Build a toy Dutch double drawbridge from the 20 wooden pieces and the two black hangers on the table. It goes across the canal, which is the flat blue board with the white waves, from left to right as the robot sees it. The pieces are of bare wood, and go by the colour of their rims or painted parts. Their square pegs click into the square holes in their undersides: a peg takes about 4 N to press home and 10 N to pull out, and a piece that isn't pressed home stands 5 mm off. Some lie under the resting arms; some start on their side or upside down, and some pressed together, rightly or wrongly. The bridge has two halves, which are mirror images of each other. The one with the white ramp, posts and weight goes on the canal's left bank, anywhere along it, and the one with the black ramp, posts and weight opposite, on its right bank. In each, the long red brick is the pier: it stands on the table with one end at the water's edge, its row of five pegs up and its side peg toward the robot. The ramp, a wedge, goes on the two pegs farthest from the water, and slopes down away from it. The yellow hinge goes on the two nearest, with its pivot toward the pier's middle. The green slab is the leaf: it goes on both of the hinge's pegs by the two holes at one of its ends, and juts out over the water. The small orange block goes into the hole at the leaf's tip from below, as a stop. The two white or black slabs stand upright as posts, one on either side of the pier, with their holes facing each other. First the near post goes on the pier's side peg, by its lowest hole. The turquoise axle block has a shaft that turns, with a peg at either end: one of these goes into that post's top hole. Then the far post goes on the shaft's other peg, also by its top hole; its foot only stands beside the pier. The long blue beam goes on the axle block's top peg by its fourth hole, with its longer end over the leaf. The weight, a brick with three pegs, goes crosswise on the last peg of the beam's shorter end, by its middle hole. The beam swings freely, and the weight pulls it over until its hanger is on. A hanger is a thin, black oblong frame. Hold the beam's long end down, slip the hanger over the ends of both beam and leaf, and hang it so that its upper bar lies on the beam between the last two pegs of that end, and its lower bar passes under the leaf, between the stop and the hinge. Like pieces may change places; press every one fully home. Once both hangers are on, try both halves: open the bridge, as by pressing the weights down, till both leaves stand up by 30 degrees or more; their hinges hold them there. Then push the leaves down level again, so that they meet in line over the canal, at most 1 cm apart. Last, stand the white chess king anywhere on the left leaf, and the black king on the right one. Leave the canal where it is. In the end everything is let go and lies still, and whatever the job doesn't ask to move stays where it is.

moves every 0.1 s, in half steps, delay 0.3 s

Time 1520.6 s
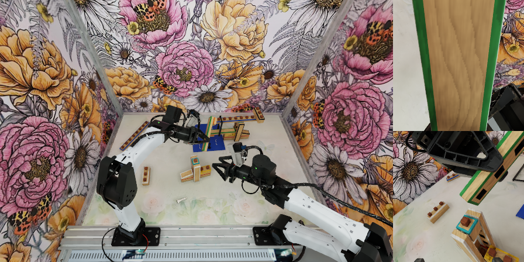C550 R524659339420524555560540569054 L518659367591541494533421449031

R507474527484560535500 L500634458522552582490
R500484523484564535500 L480618441524550586490
R496494518484568535500 L468600436527548586490
R493506510490564532500 L455574440528542579490
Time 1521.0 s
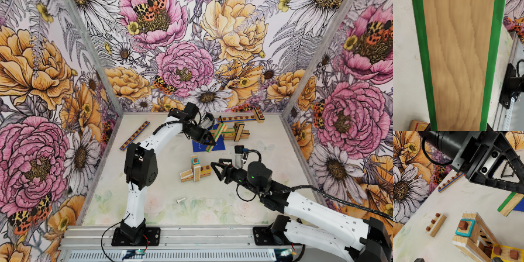C550 R522659338430523568568553551054 L526676370571569484542441431031

R496514504494562528500 L451556453529536572490
R499520501501552524500 L451540470525528562490
R500530497503544517500 L452532480522522554490
R506554489506536509500 L456526487521518547490
